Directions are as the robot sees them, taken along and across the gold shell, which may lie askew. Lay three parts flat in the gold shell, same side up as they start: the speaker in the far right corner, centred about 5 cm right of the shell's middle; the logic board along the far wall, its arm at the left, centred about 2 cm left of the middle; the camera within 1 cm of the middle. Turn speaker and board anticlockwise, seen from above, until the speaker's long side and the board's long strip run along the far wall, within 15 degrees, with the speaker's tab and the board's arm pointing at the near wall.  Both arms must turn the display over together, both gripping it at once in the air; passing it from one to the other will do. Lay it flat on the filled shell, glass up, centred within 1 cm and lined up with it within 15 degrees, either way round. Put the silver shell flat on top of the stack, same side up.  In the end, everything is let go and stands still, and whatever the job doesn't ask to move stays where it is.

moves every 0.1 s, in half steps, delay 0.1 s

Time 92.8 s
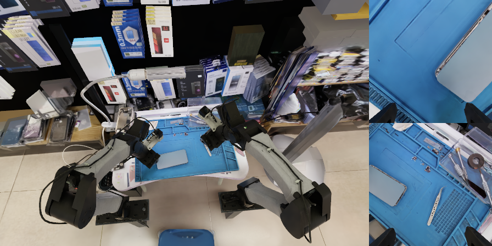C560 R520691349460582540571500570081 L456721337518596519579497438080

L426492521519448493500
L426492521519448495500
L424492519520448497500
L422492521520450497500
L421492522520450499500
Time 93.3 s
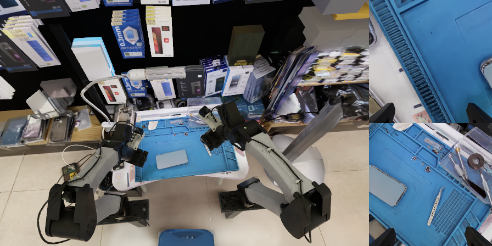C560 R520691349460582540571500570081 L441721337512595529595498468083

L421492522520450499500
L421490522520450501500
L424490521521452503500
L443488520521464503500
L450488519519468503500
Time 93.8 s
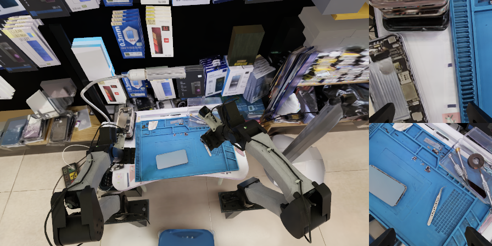C560 R520691349460582540571500570081 L426723338501593536600498501083

L454486518519472505500
L454486518517474505500
L458488515517476505500
L462488515517480505500
L466490514515482504505
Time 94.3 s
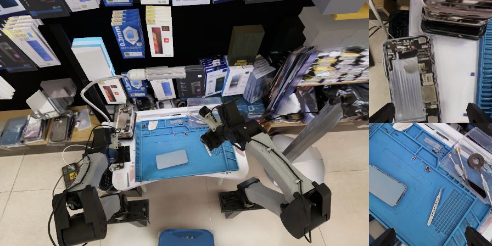C560 R520691349460582540571500570081 L421723339496592538599499514083

L466488514515484506505
L466486516515484506500
L468488514513484506500
L474490513513486504500
L480490512511490504500
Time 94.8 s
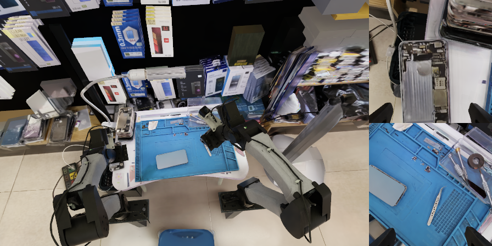C560 R520691349460582540571500570081 L417722339492591540598499522088

L484492511511492504500
L483492509509494505500
L485492509509496505500
L485492509509496505500
L487492508509496505500
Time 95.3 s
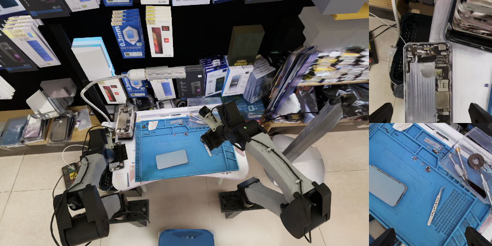C560 R520691349460582540571500570081 L416722340491591541597499525088

L491492508507498503500
L495492507507500503500
L497494505
hold
hold
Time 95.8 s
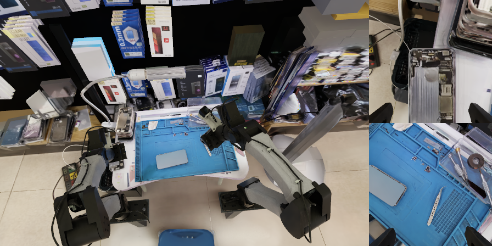C560 R520691349460582540571500570081 L415721341489589544597500526088

hold
hold
L502514498
L504522499
L504526499498500498500
L503524504
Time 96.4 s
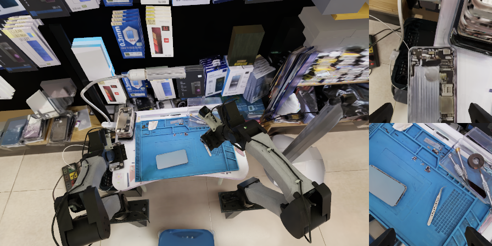C560 R520691349460582540571500570081 L415723340488589544597500526088

L503524506
L505524503
L504522501
L505522503
L503522504
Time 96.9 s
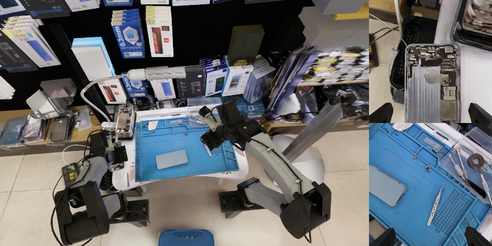C560 R520691349460582540571500570081 L415727340488589544597500526088

L505518503
L504512501
L504508501
L504508501
L504508499
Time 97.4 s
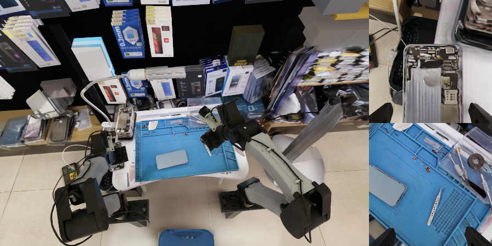C560 R520691349460582540571500570081 L415728341488589545597500526088

L506508499
L506506499
L504504499
hold
hold
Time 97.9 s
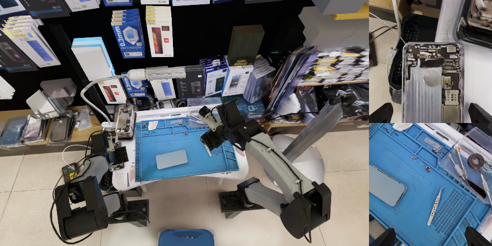C560 R520691349460582540571500570081 L415729340489589543596499527088

hold
hold
L500500500500500502472
L500498500500500502472
L500500500500500500486
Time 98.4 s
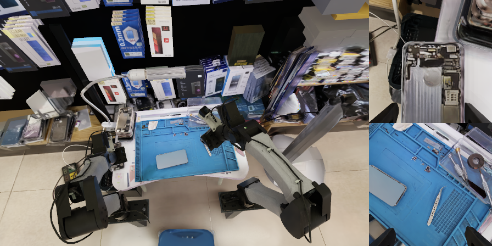C560 R520691349460582540571500570081 L415729340488589543596500527072

L500500500500500500493
L500500500500500500493
L500500500500500500492
L500484500
L500468500
L500436500
L500404502
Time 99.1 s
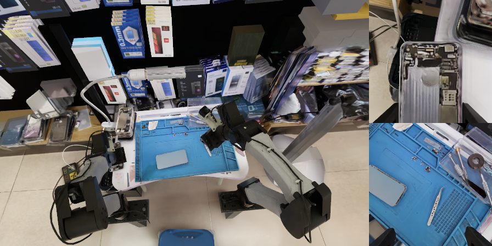C560 R520691349460582540571500570081 L415727340488590543596500527069

L499380504
L502374500500504498490
L512396508493510495490
L522420521489516494490
L531458541487522494490
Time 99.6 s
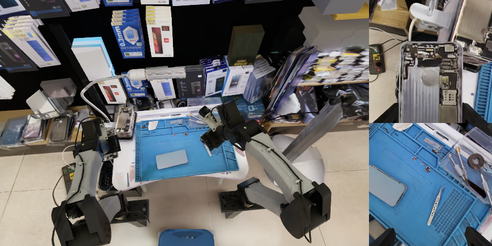C560 R520691349460582540571500570081 L414706346487587548596500527069

L538488558486526492490
L540504566488528492490
L531498550495522493490
L527486554501522494490
L526480558505522495490
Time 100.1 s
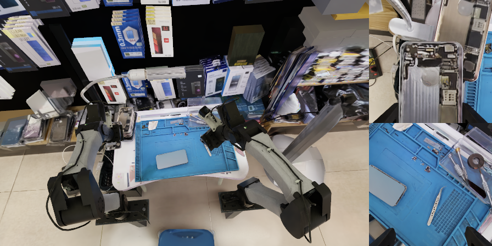C560 R520691349460582540571500570081 L418706356494591541599500516069

L526480567505522495490
L525484561507520495490
L523482553507518495490
L520480543509516494490
L519478539509516494490
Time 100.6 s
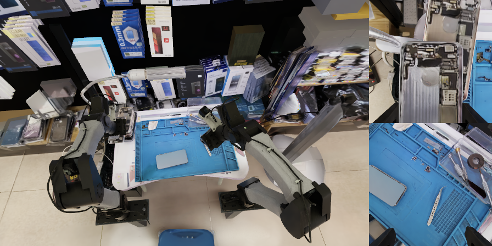C560 R520691349460582540571500570081 L420707364498592540600499509069

L517478538507514495490
L517480540507514495490
L519480537507514495490
L518482535507514495490
L518482533507514495490
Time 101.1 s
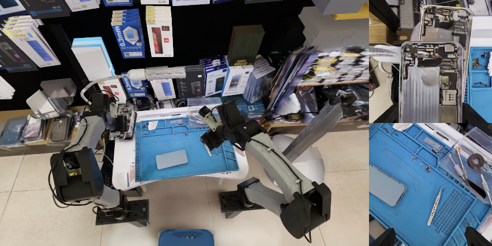C560 R520691349460582540571500570081 L421707368499591540600498506069

L515480530507512495490
L514480524508512497490
L514480522508510497490
L514480520508510497490
L514480520508510497490
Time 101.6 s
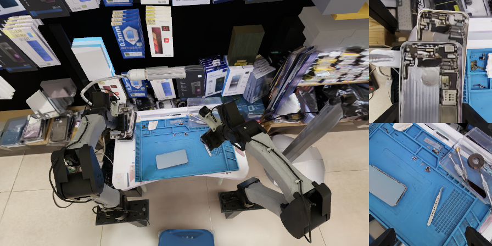C560 R520691349460582540571500570081 L422707369501591541600498504069

L511484516506508497490
L508490511504506497490
L505496505
hold
hold
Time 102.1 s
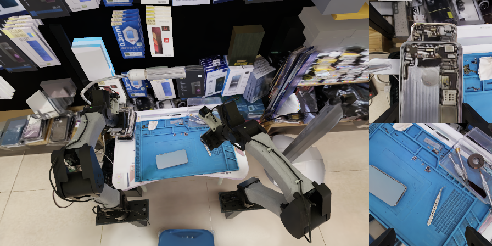C560 R520691349460582540571500570081 L423705372504590543600496500069

hold
hold
L500504510
L502508522
L503512532
L504512534500502500490
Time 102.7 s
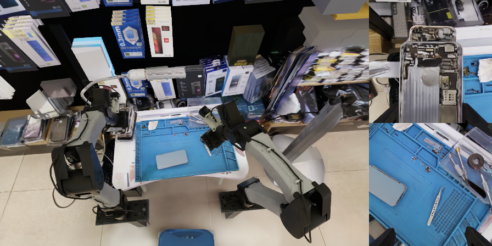C560 R520691349460582540571500570081 L424706374504591542600496499069

L500506526
L500504522
L501504518
L501508520
L503508516
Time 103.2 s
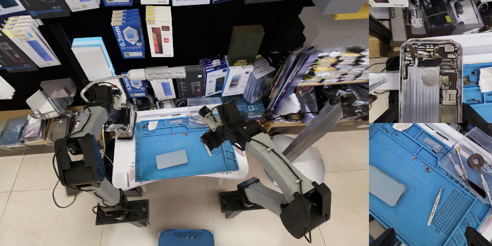C560 R520691349460582540571500570081 L424707379505591542600496498069

L500510510
L499512506
L499516504
L498516500
L500514498
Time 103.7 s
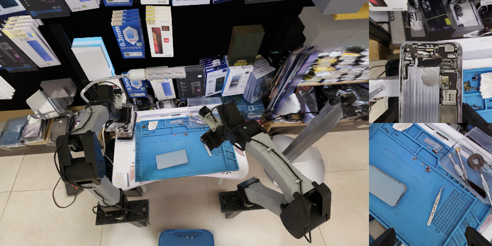C560 R520691349460582540571500570081 L424708381505590543600496497069

L499514494
L501516492
L498516490
L500514490
L500516490
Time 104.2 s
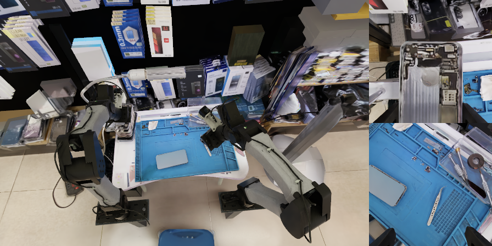C560 R520691349460582540571500570081 L424708382505589544600496497069

L500514490
L498512490
L497506494
L497502496
hold
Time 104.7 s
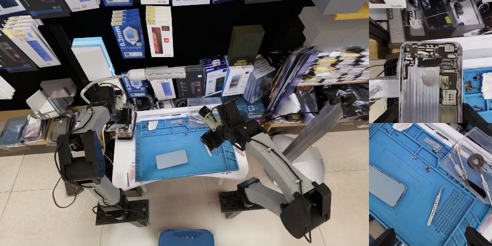C560 R520691349460582540571500570081 L424710380505590543600496498069

hold
L498500500500500502515
L498500500500500502515
L498500500500500502511
hold
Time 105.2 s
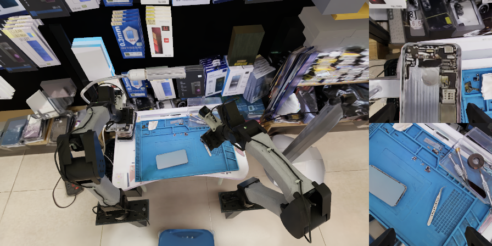C560 R520691349460582540571500570081 L424710381505590543600496498082

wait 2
L500480498
L500462498
L500440486
L502418475
L503418447
L505422422
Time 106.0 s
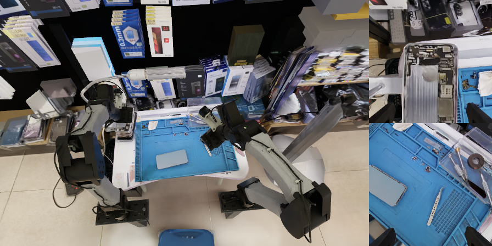C560 R520691349460582540571500570081 L425706380505590543600496498082

L507438412
L506464406494500499500
L506482414490500500500
L505486424490500500500
L503486435492500499500
